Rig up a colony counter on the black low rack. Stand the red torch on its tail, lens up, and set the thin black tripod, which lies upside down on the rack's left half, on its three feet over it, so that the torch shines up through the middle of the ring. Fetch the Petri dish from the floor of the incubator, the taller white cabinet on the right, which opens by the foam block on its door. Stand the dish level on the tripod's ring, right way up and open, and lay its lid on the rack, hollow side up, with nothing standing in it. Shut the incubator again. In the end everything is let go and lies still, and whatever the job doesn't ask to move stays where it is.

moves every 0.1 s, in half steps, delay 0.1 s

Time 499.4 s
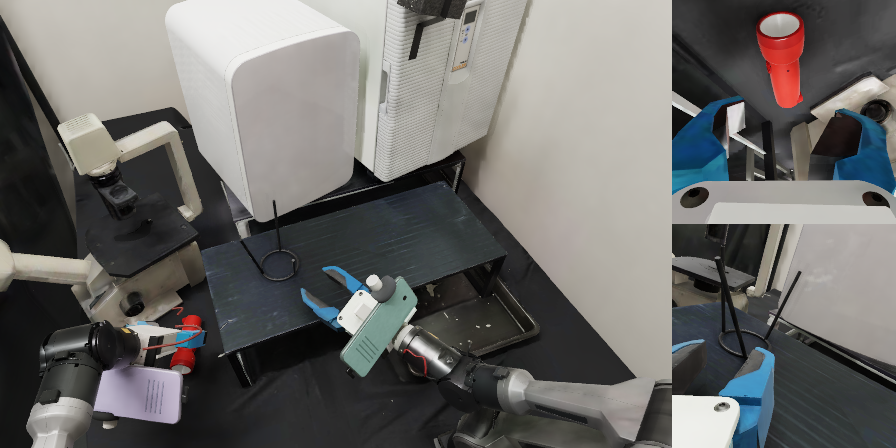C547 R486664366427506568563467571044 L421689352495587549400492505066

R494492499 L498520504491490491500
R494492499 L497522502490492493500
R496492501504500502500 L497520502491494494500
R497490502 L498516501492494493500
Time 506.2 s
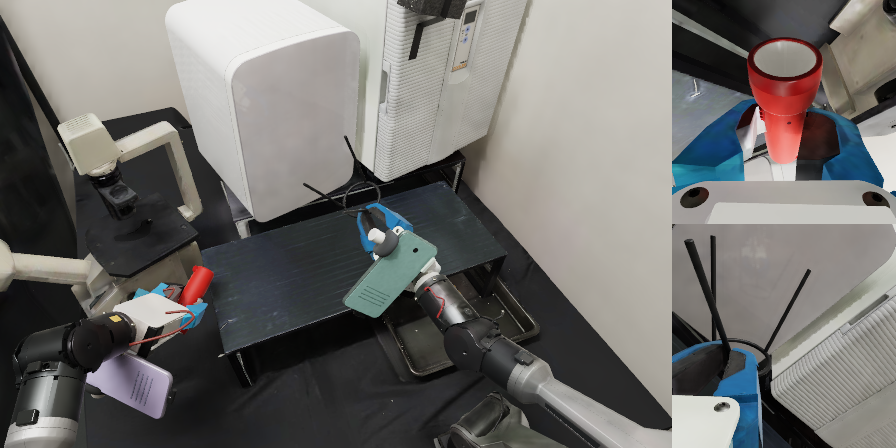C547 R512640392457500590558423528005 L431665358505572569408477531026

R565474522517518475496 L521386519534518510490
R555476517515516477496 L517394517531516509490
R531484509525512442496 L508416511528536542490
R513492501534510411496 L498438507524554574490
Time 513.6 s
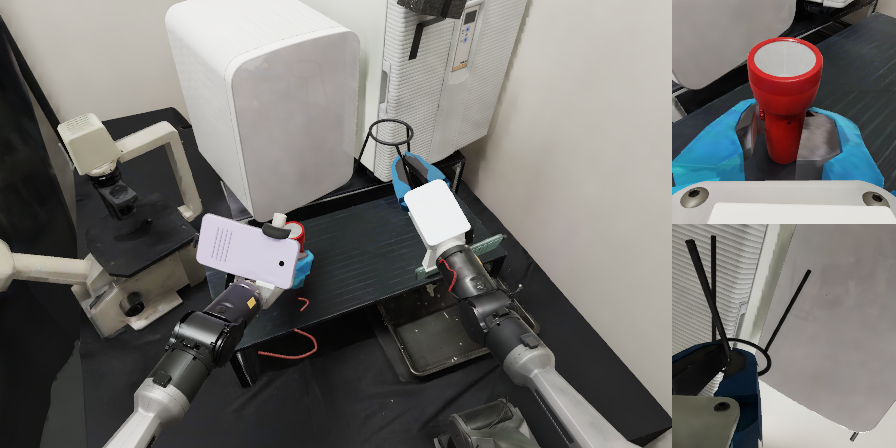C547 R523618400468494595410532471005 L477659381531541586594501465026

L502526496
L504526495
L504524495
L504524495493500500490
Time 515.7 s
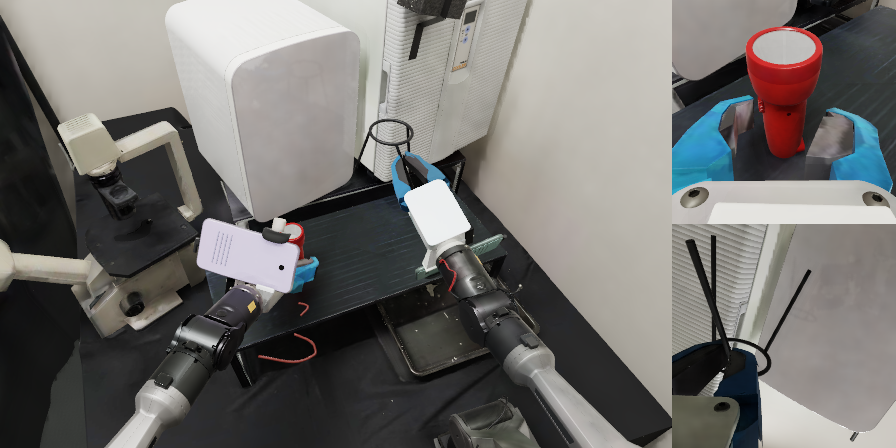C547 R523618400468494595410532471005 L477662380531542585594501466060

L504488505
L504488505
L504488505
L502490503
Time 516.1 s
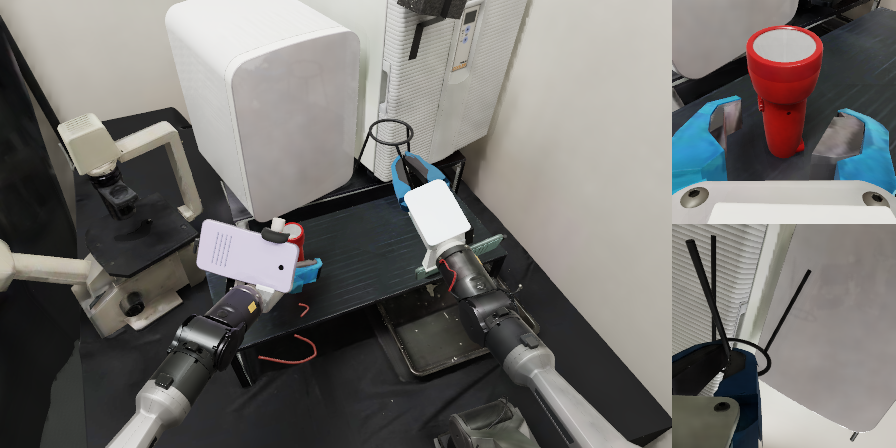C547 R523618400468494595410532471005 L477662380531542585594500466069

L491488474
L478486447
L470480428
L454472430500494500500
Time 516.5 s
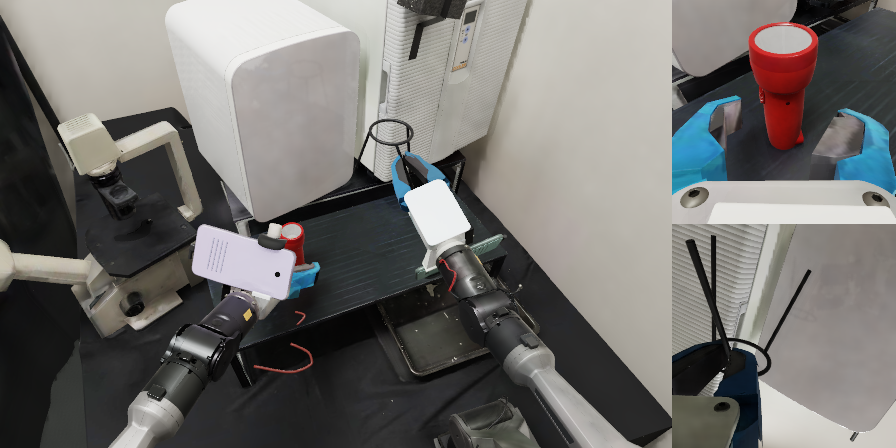C547 R523618400468494595410532471005 L476661378531541586594501466069

L441474436499488498500
L433480445496484498500
R474500482502492499496 L421484453497482500500
R448498466502486499496 L418486459497480500500
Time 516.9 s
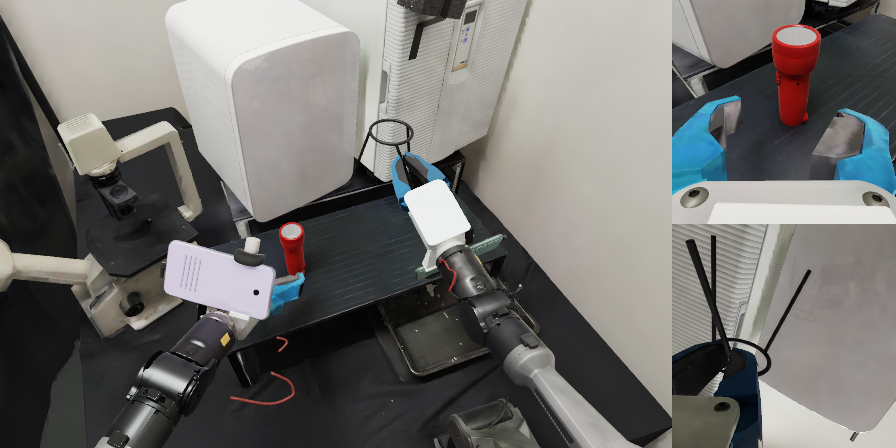C547 R523618400468494594410533471005 L468655366528540588595500470069

R429500453502480499496 L416486460498478501500
R444508464500484500496 L435490468497482500500
R444514464497484500496 L433490470497482500500
R439514460497482500496 L428488466497482500500
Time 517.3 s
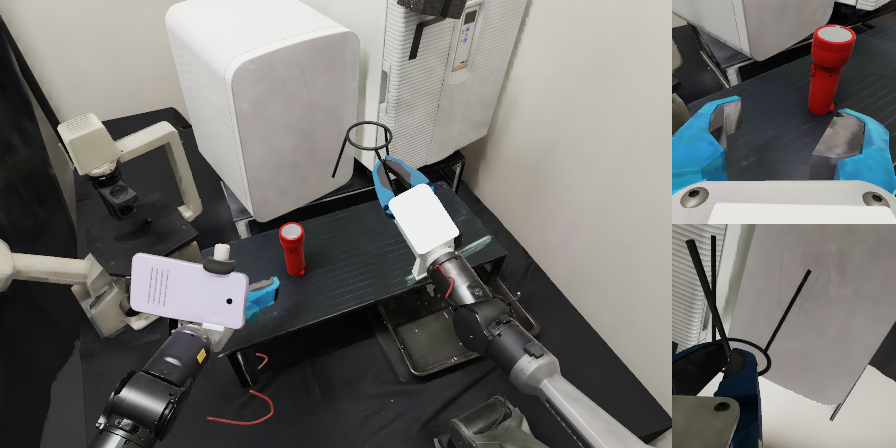C547 R514615394459492591413534464005 L458652361520539590598500478069

R427510451500478500496 L419486460497480500500
R446508463498484501496 L434490467498484501500
R448506463497486500496 L434490467498484501500
R443504460499484498496 L430490465497482500500
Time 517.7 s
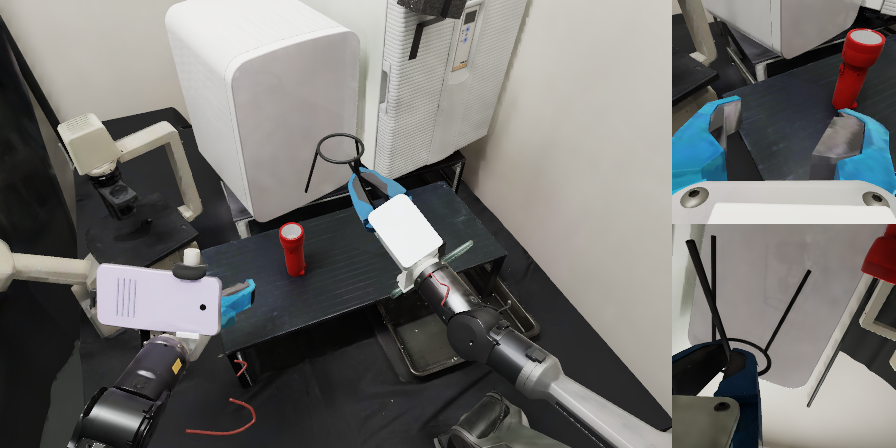C547 R502616386447492585419535453005 L448649356512539591599500487069

R435500456499482498496 L422488461497480500500
R448496463499486498496 L436490467497484500500
R456496470499490498496 L446488470498486501500
R460502475498492497496 L454488474500488500500
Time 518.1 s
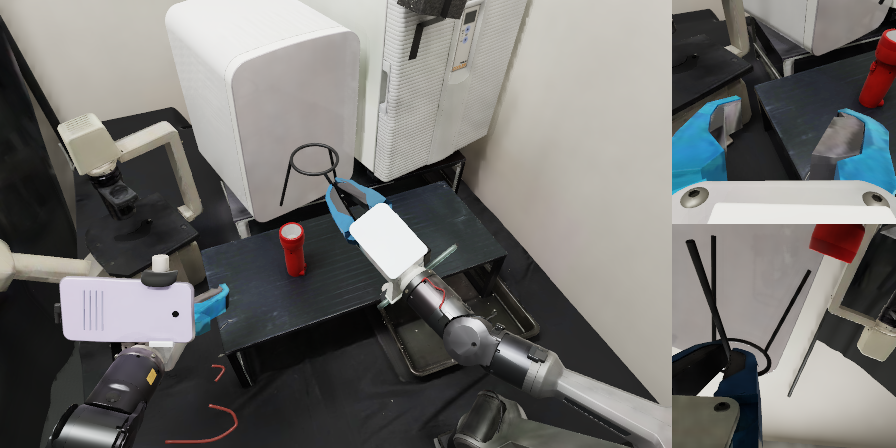C547 R493615378439492579424535445005 L437648352503540592600500496069

R462506478496492495496 L458486476500488500500
R464510482495492494496 L462484478500490500500
R467512485495492494496 L466486480500492500500
R468514486496494495496 L470484482502492499500
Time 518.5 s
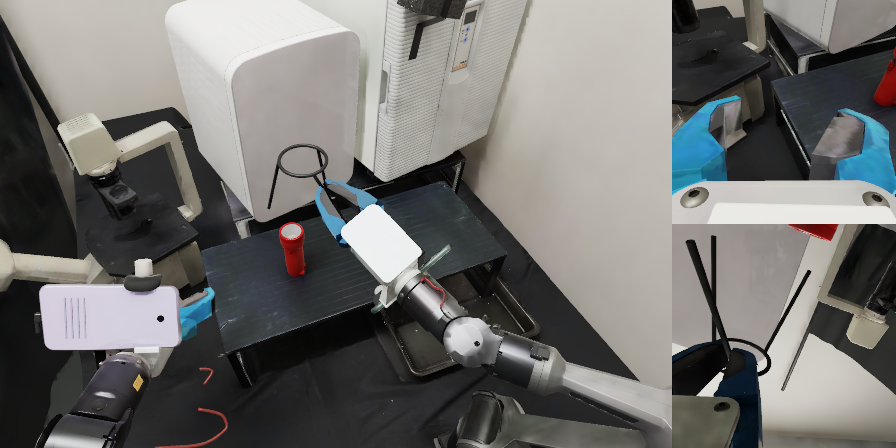C547 R489613374436491577426534442005 L432647349499541591600501501070

R469516488496494495496 L477484485502494499500
R472516488496494495496 L481486484500494497500
R472514488496494495496 L481486484500494497500
R471514487497494492496 L481486484
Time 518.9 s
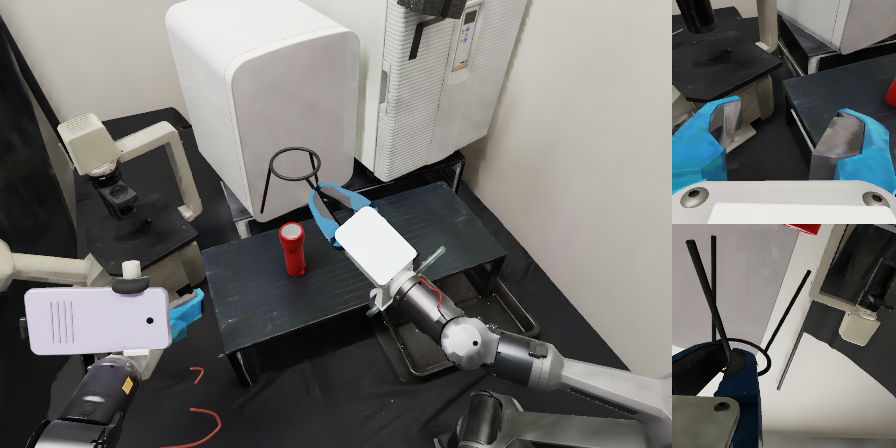C547 R486613372435492575427534440005 L428646347496540591600501504070

R473514490497494492496 L485486489
R478516494498496494496 L490488490
R482516496498496494496 L496488491
R482518496498496494496 L497488492
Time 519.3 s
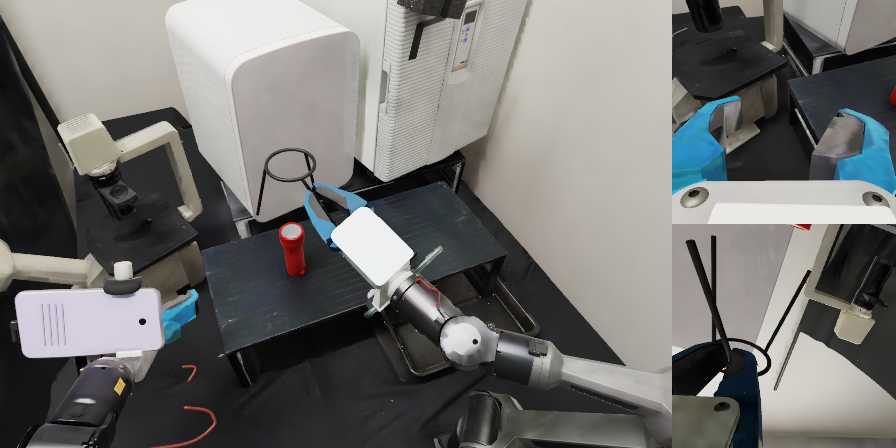C547 R485612371434493575428534440005 L426646347495540591600501505070

R482518496498496494496 L497490492
R481516494496496495496 L497490492
R484514495498496497496 L496492495
R489510495 L498494497
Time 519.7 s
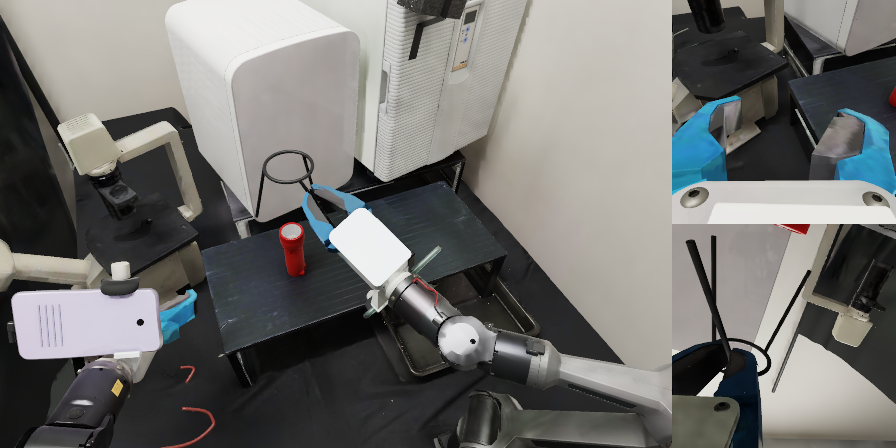C547 R484613371434494574429535439005 L426645346495540591600501506070

R494506499
R495504496
R495502496
hold
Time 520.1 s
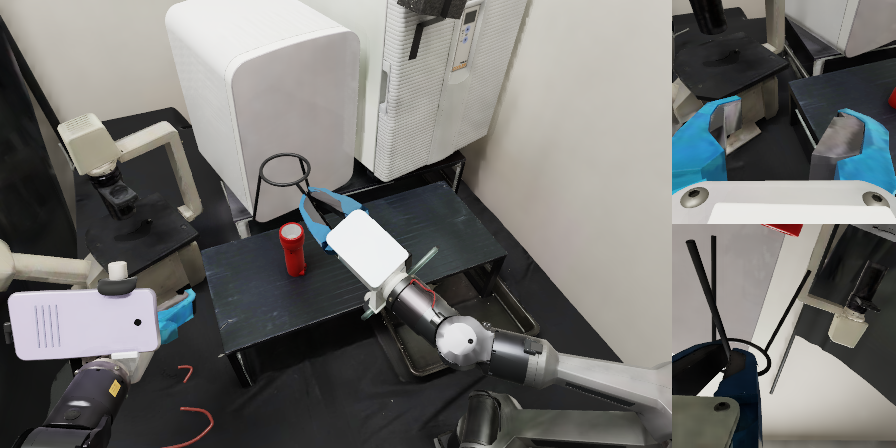C547 R483614371433495574429534438005 L426644346495540591600500506070

hold
R498532501499502498496
R500562503498504497496
R502576506496506498496
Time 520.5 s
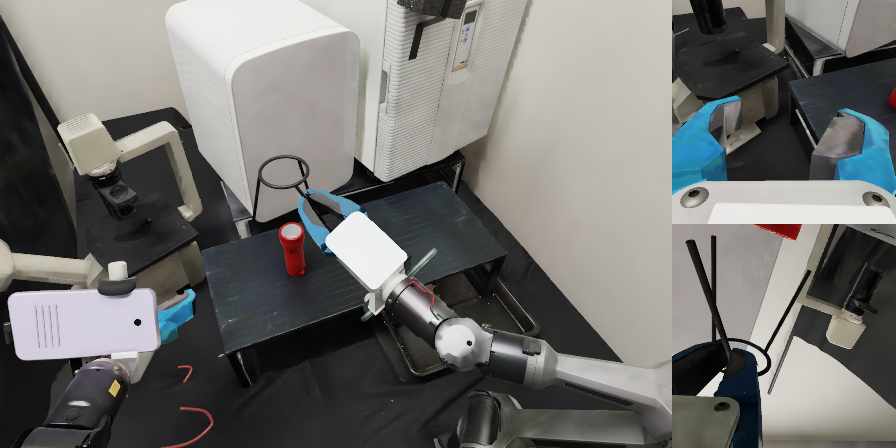C547 R483615371433495574430535438005 L426644346495540591600500506070

R506578508497508500496
R509574509498508501496
R511564509500508503496
R510560507501506504496
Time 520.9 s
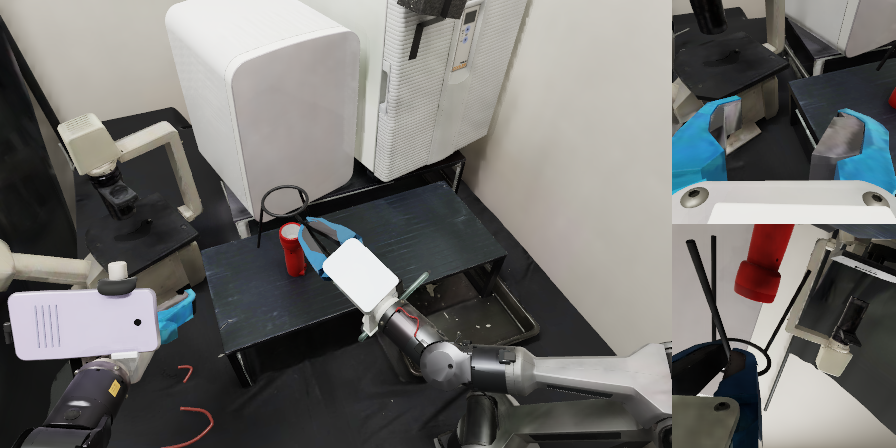C547 R482632371434501575430535438005 L426644346495540591600500506070

R509552506504504505496
R511542505505504506496
R511530505505502506496
R511512505505504506496
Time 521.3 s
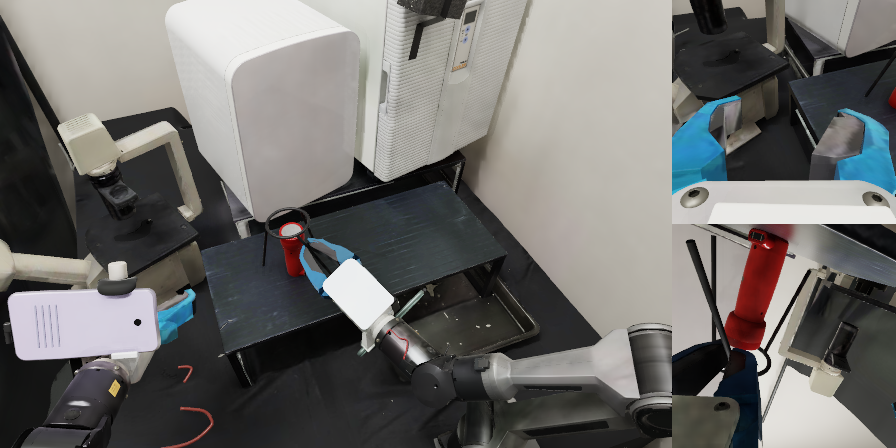C547 R482645371435503576430535438005 L426644346495540591600500506070

R508506504505504506496
R513504508505506506496
R512504506505504506496
R511500505505502504496
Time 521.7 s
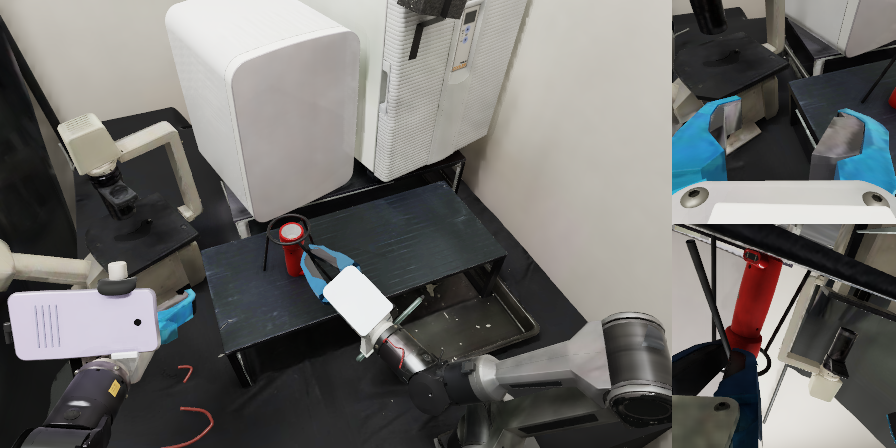C547 R482649371435502576429535438005 L426644346495540591600500506070

R510504503
R511510505
R512512506
R513514508
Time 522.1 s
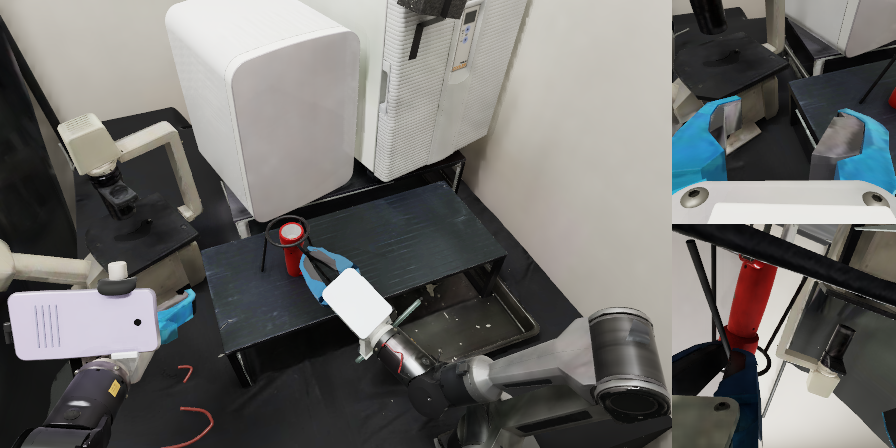C547 R481649371434499575430535438005 L426644346495540591600500506070

R513516508
R513514508
R513514508
R515514507
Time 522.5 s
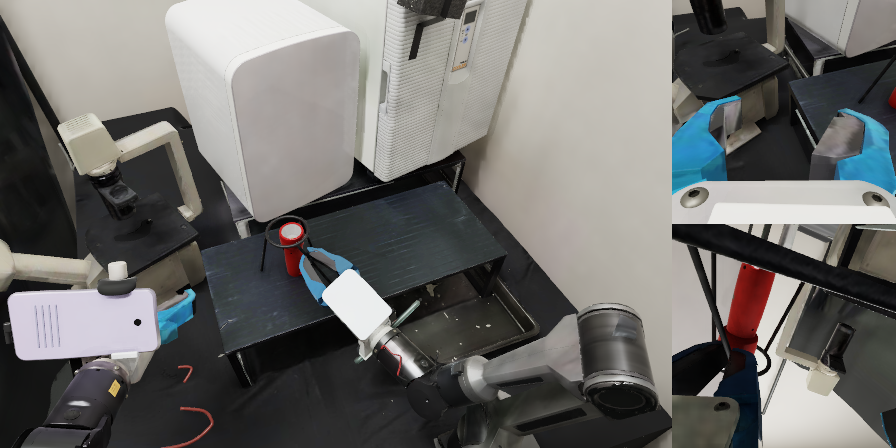C547 R481650371434498575429535439005 L426644346495540591600500506070

R515514507
R515514507
R513514508
R509512506
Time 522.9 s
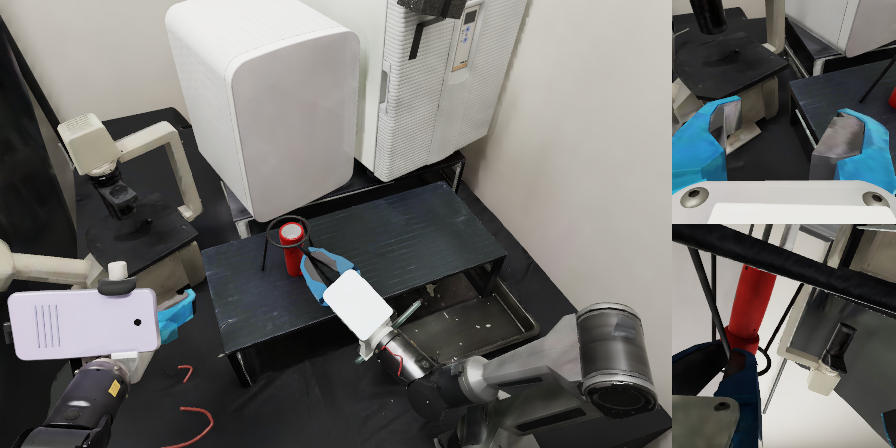C547 R482650371434498575429535439005 L426644346495540591600500506070

R508512507
R506510505
R506510505
R502510503
R502510503
R502510503497502500514
R501508502497502500510
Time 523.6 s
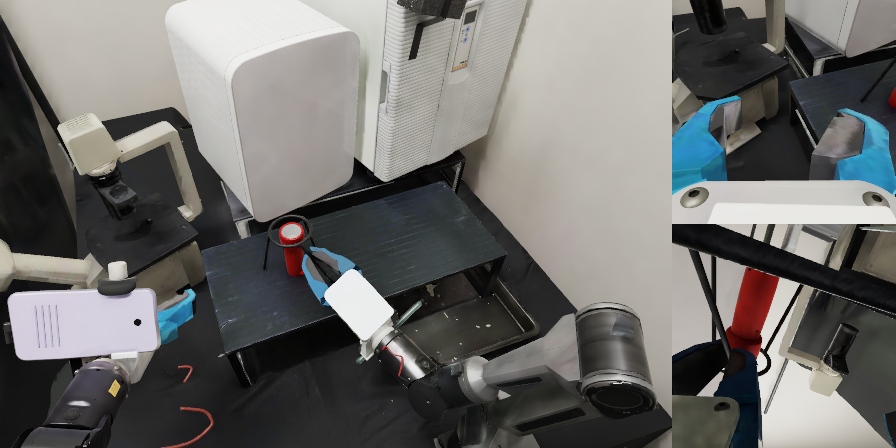C547 R482650371435498576429535440007 L426644346495540591600500506070

R500502500500500500505
R494482495
R490474493505496504500
R490476493505496504500
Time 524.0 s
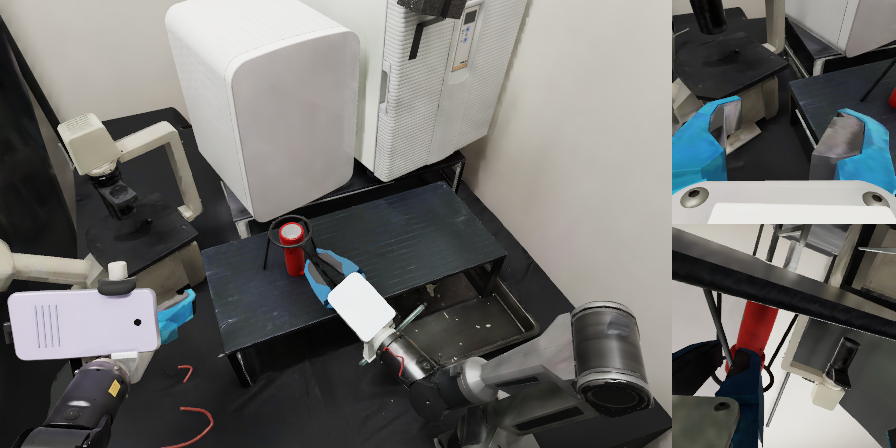C547 R484654372436502577428535440015 L426644346495540591600500506070

R500474483504498502500
R510472473500496500500
R526478464494498495500
R539490459489500491500
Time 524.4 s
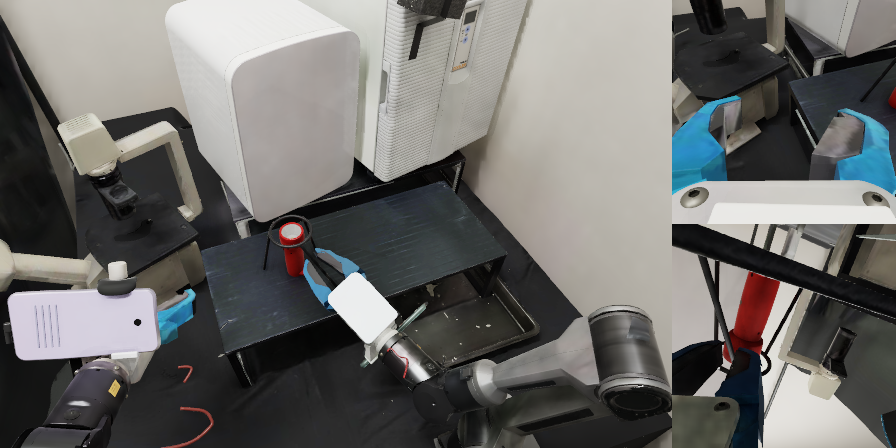C547 R484650369435500576429536439015 L426644346495540591600500506070

R545482490484508505500
R548472525479516518500
R547456547478518534506
R543448548477518539506
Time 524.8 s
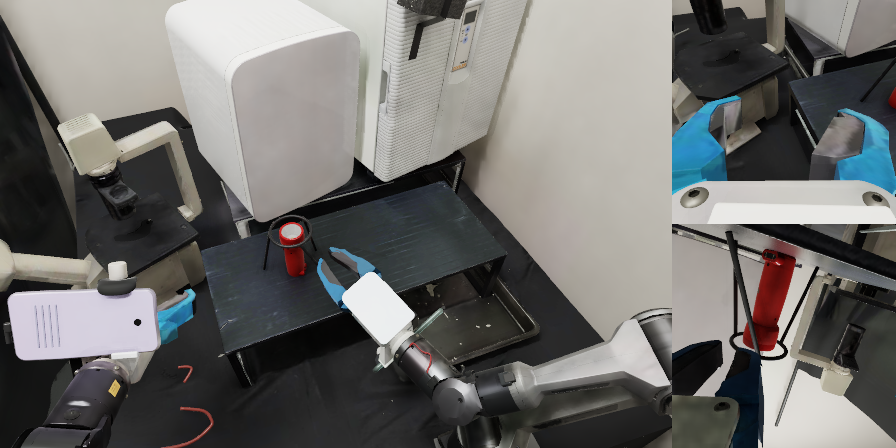C547 R491646368439504579425528440016 L426644346495540591600500506070

R543448548476516542506
R539446546479514543500
R540446548480512544505
R537444544481510546500
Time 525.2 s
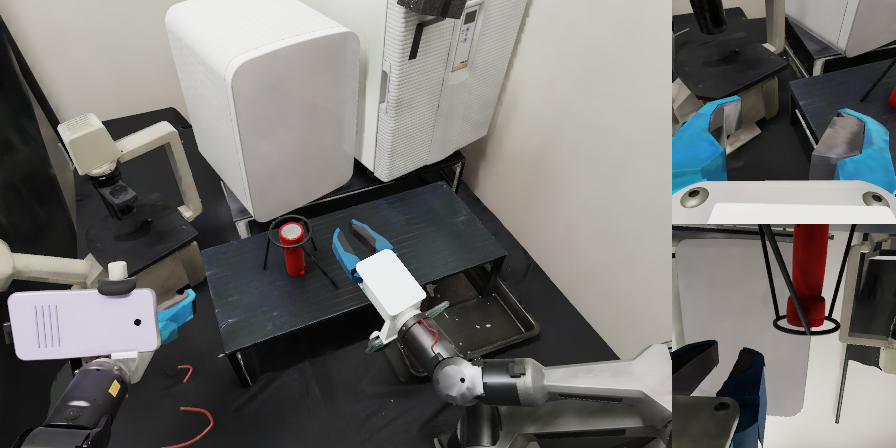C547 R498639376447501585415505447022 L426644346495540591600500506070

R534436540484506546505
R532432536485504548500
R530428535487500547507
R528426532487498547506
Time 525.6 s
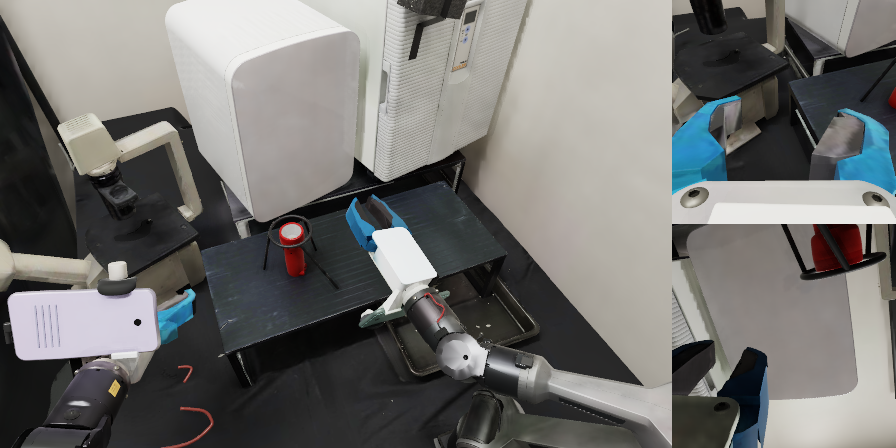C547 R507629386455497589414474456030 L426644346495540591600500506070

R526424528487496547509
R525422524487496547507
R525420521484494546510
R524418520483494545507
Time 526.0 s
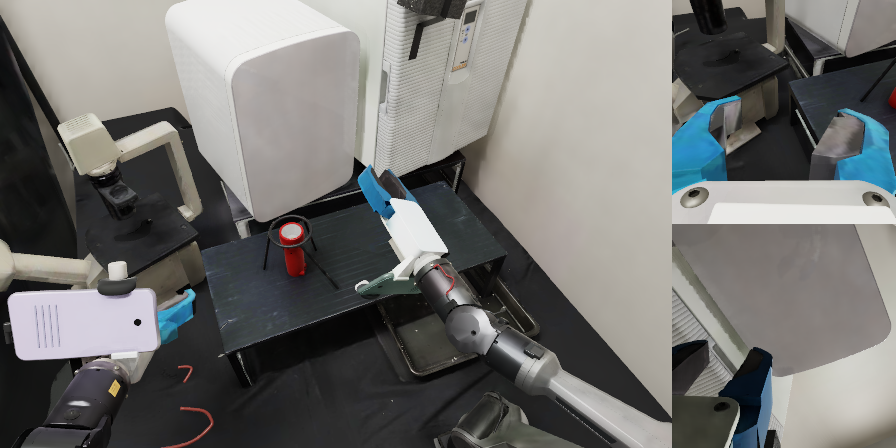C547 R512617392457493590425448460042 L426644346495540591600500506070

R524420520480496544510
R523422518479496543507
R523424518478498541510
R523430521475498543507
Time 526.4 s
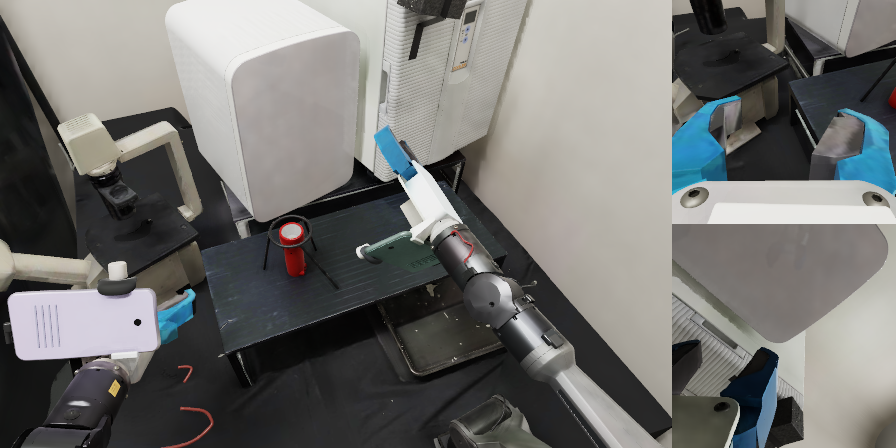C547 R517603395459490590439430464053 L426644346495540591600500506070

R519434523473502544509
R519436523473504544507
R522438523473508542510
R528438524475512540507
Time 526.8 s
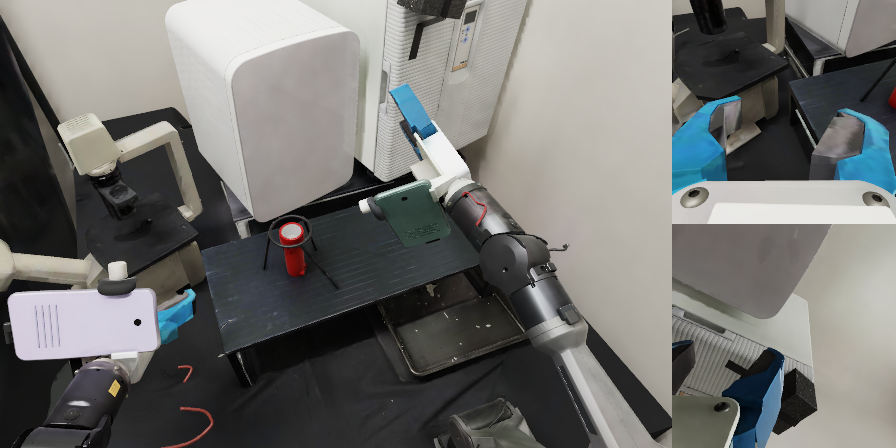C547 R522588399461492592462411476067 L426644346495540591600500506070

R530438525476514542509
R528438524479514543507
R528438524482514543509
R525438524483512545506
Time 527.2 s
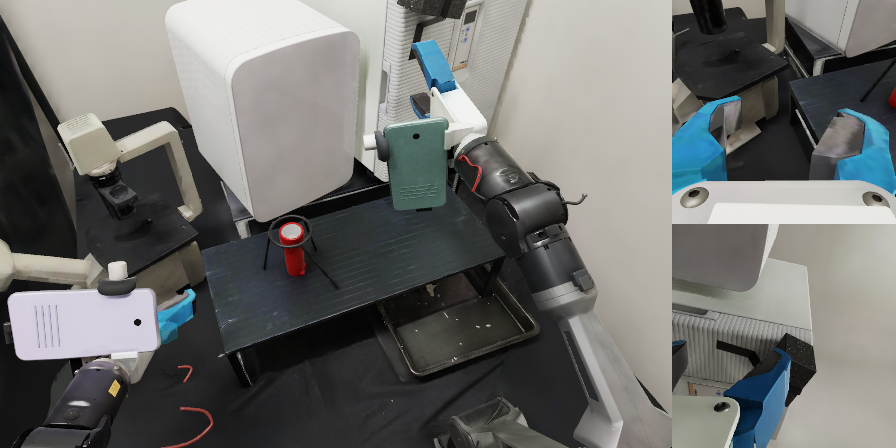C547 R527577404471495596484402490079 L426644346495540591600500506070

R525440524485514543509
R524436522485514543507
R525438521487514544509
R527440523490514544506
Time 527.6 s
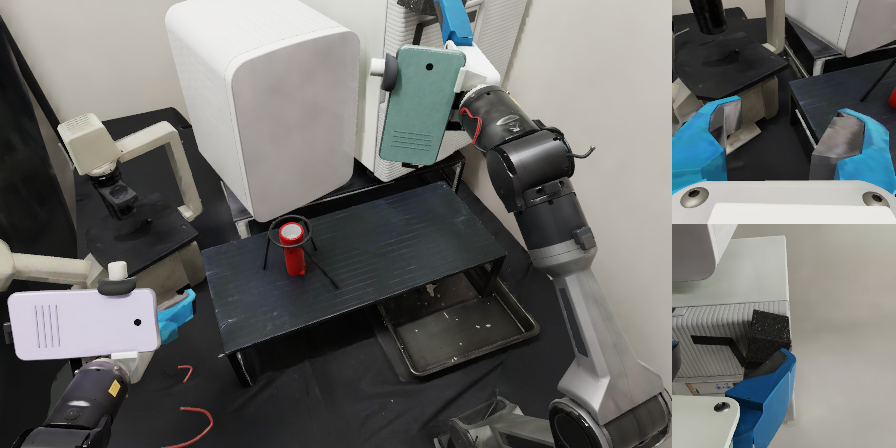C547 R531567407479496598506400497089 L426644346495540591600500506070

R512464543492510530500
R499484563493506515500
R489502573
R489510563
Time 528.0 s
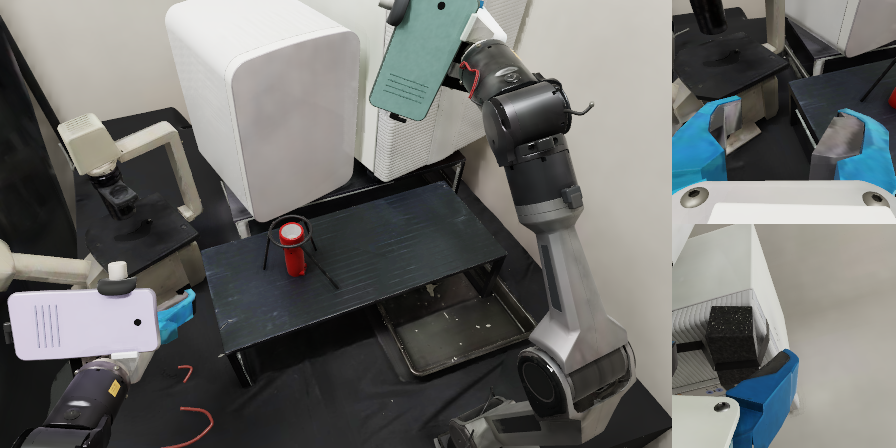C547 R533557415486496599526403499094 L426644346495540591600500506070

R491508551
R494502539
R495498531
R496498525
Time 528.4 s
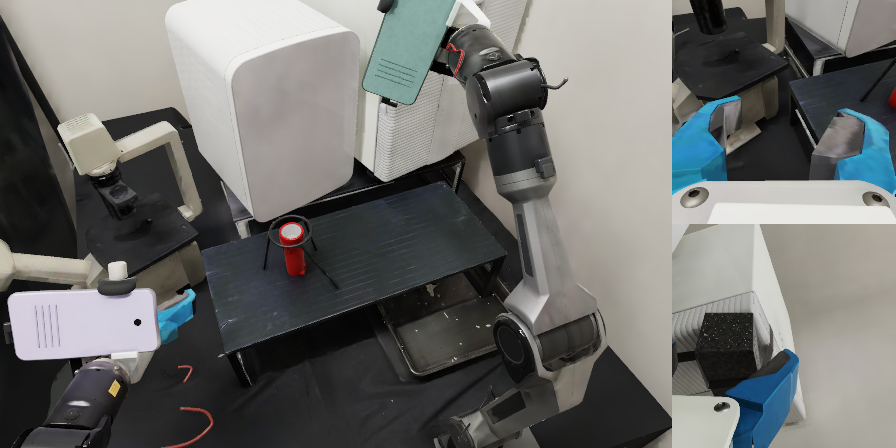C547 R532559423487498599525403501094 L426644346495540591600500506070

R497500522
R497500517
R497502517
R497502517
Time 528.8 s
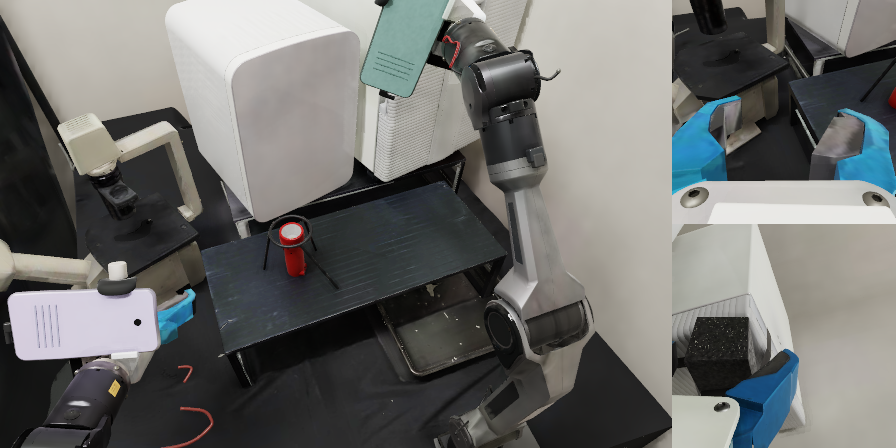C547 R531558427487498599525403501094 L426644346495540591600500506070

R497502517
R498502514
R499502508500498500495
R500502503500498500495
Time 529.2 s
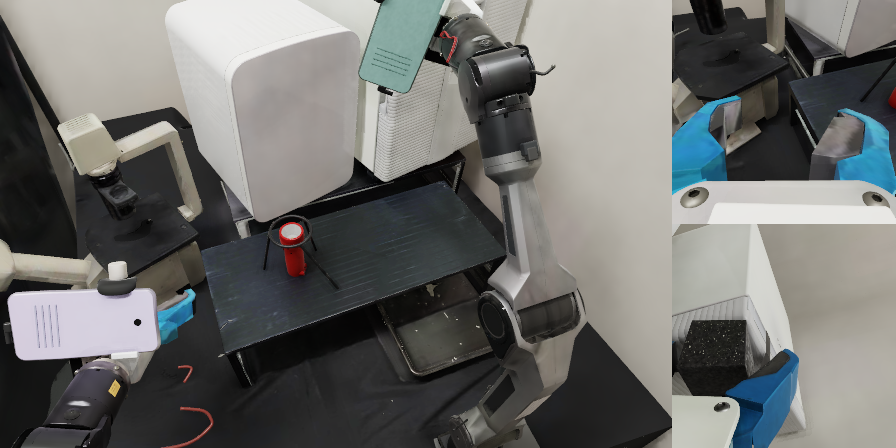C547 R531558430487498599525403501093 L426644346495540591600500506070

R498500501500498500490
R497498500502498499490
R499496498502498499490
R500496500502500499490
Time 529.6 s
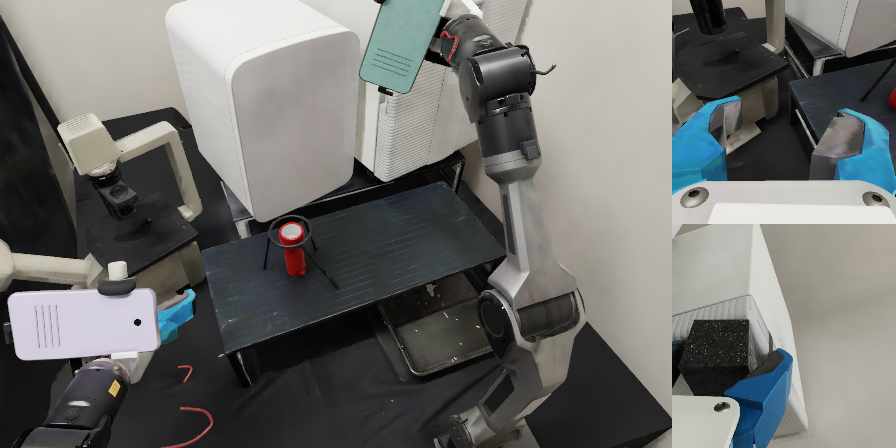C547 R531559431486499599525403502080 L426644346495540591600500506070

R500494497502500499490
R499496498502500499490
R500494497502500499490
R500496497502500499490
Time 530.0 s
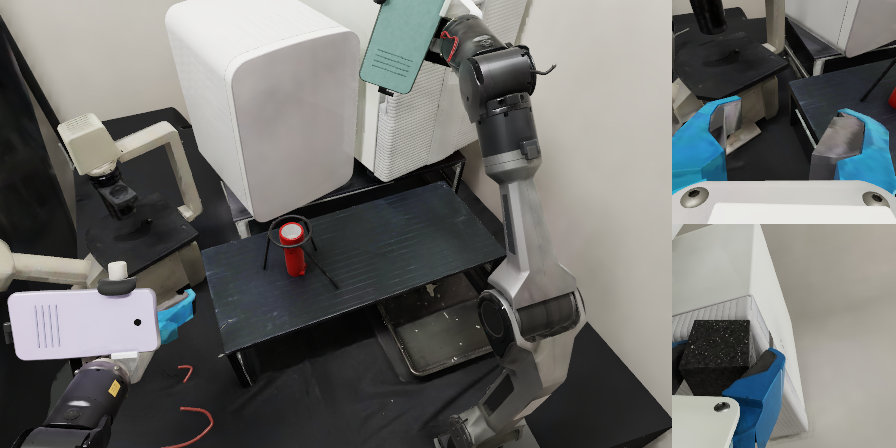C547 R531559431486498599525403502065 L426644346495540591600500506070

R500498497500500500490
R500494497501500502490
R500494497503500500490
R500494497501500502495
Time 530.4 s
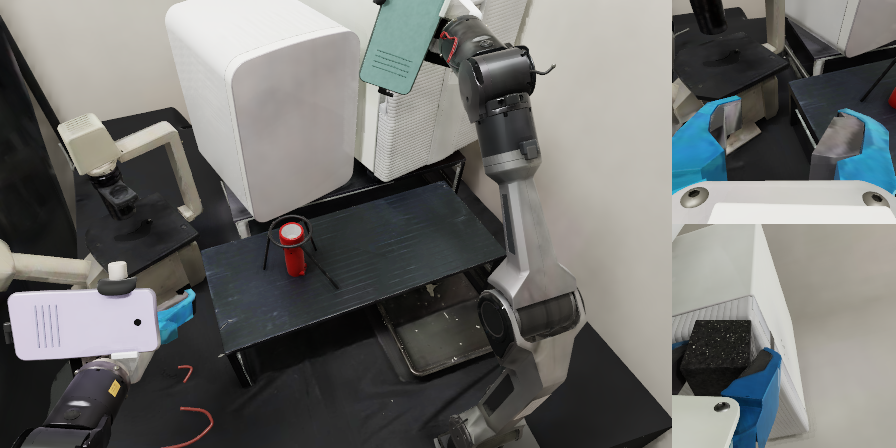C547 R531560431486499599525403502059 L426644346495540591600500506070

R500494497500500500495
R500494497502500499495
R500494497502500499505
R499496498
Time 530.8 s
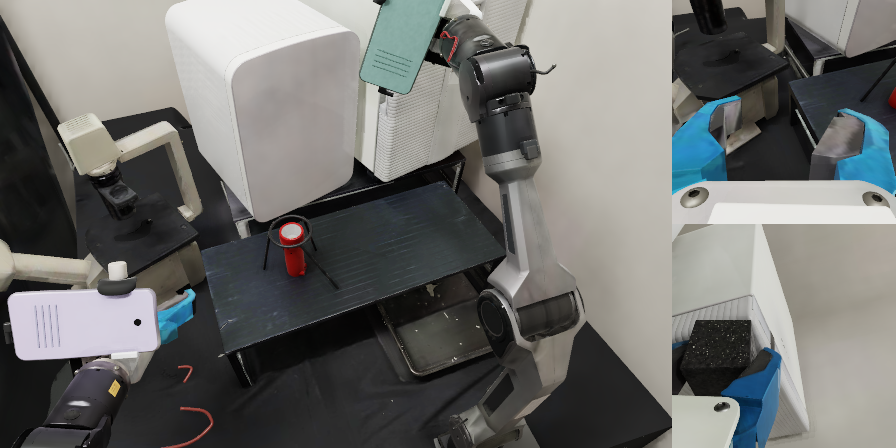C547 R531560431486499599525403503059 L426644346495540591600500506070

R499496498
R500496500
R502496499
R502496499
R499496498
R499496498
R500496500
hold
R502496499
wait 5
R512498486502502499500
R524498475500504497500
R547498459499508496500
R565500443498512494500
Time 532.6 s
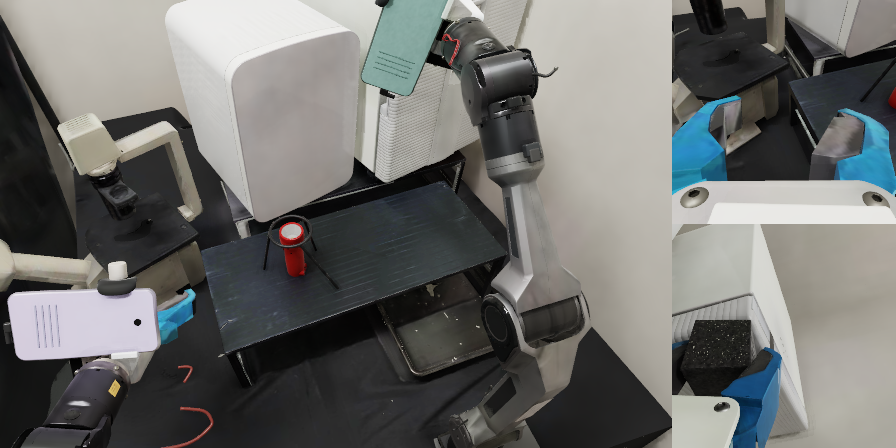C547 R531559430486498599525403502059 L426644346495540591600500506070

R569500442499514491500
R576498442497514490500
R585498443498516487500
R594500442498518484500
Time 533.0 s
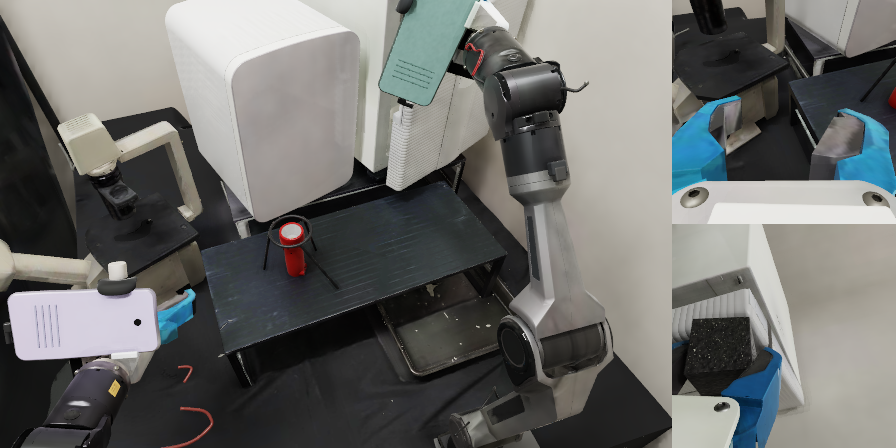C547 R539559422490499599525403501060 L426644346495540591600500506070

R604498442497520482500
R611498446496520481500
R612498450497520480500
R617498457498522477500
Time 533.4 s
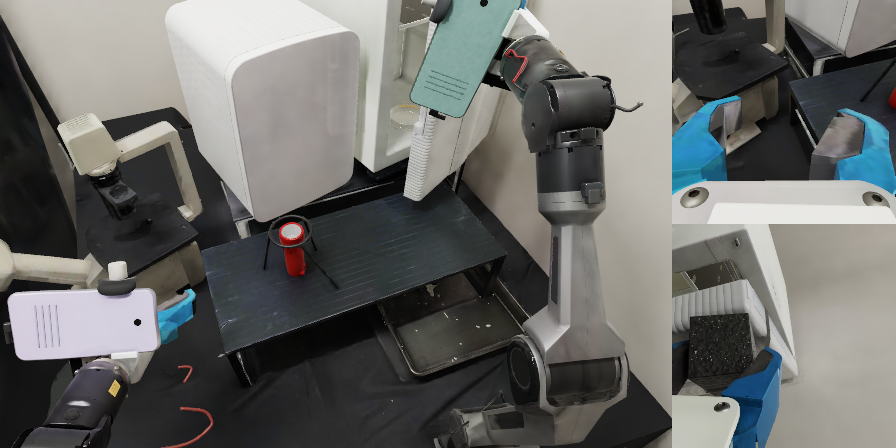C547 R551559414494500600522403501060 L426644346495540591600500506070

R618498461498524477500
R618496465498524477500
R620496471498522477500
R621494479498522477500
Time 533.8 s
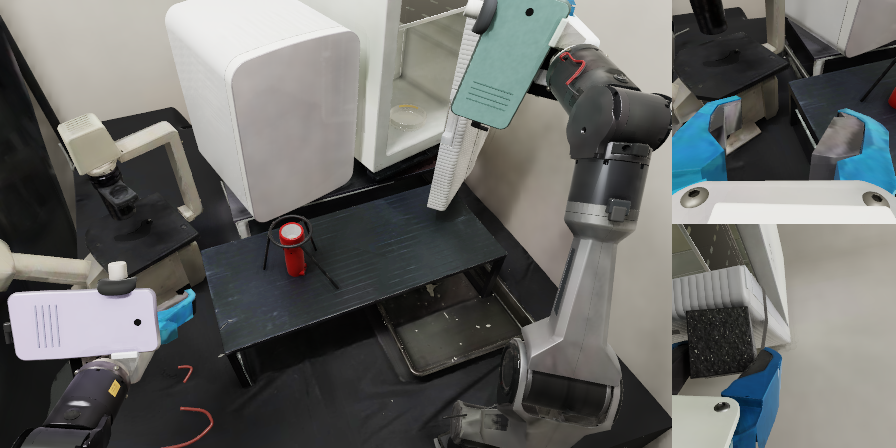C547 R566560409502502600516401501060 L426644346495540591600500506070

R617494484498520477500
R615494491496520478500
R614494496497518480500
R607492501499516481500
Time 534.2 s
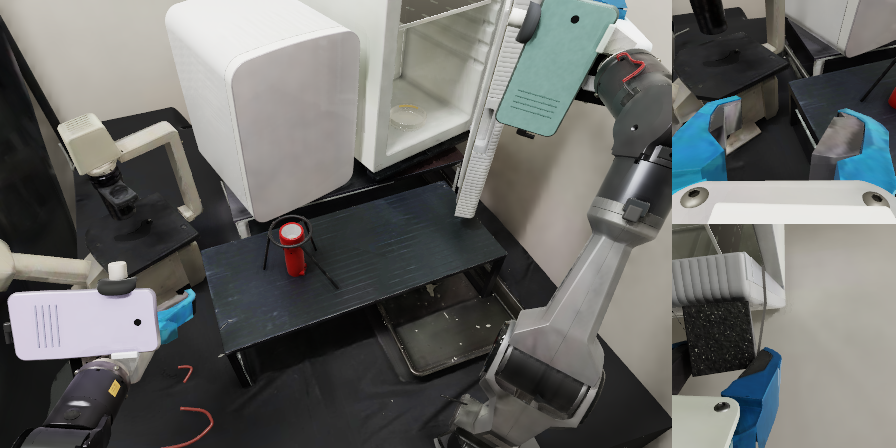C547 R583560405511503599508400502059 L426644346495540591600500506070

R584494503499512486500
R568494508500508490500
R554494513500506493505
R548494512500504493500
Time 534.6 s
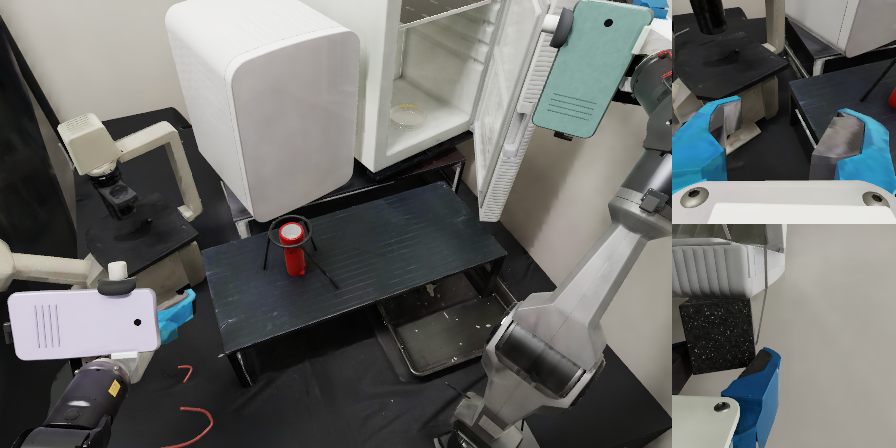C547 R595559404518503598501400503057 L426644346495540591600500506070

R544494513501504494500
R542496514501504494500
R535494514501502494500
R532496514
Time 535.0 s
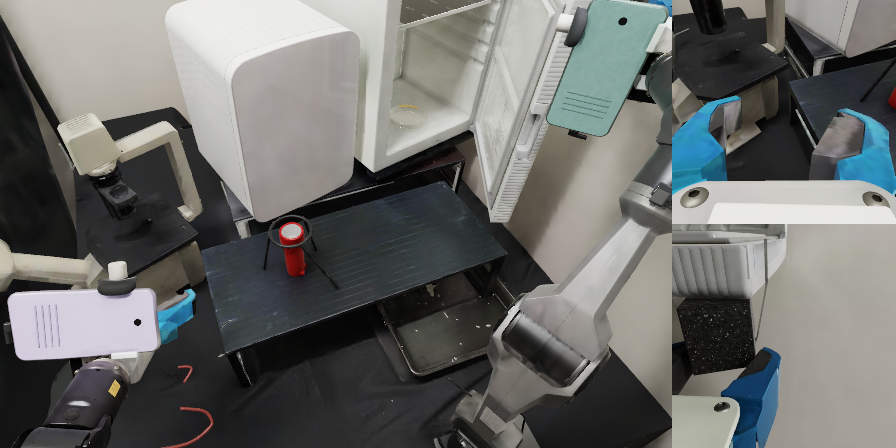C547 R601559405521504598499400504057 L426644346495540591600500506070

R529496513501502494500
R527496513
R527496513501500494500
R524496512
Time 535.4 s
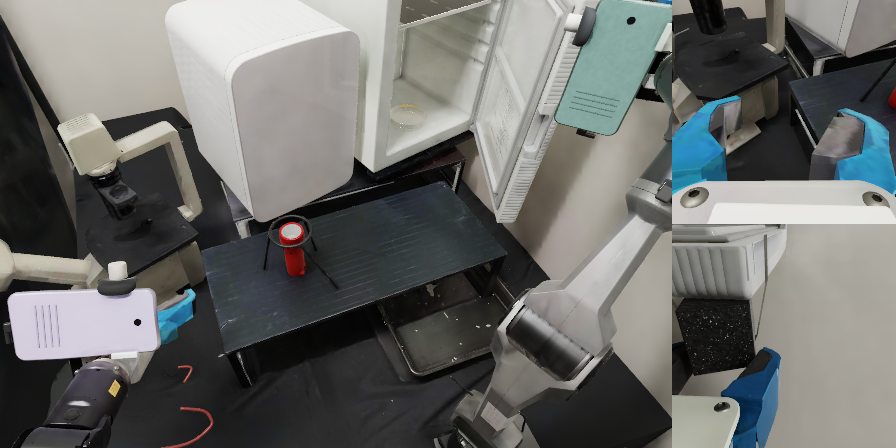C547 R605559405522504597498400504057 L426644346495540591600500506070

R515496511
R508496511
R507496510
R507496510
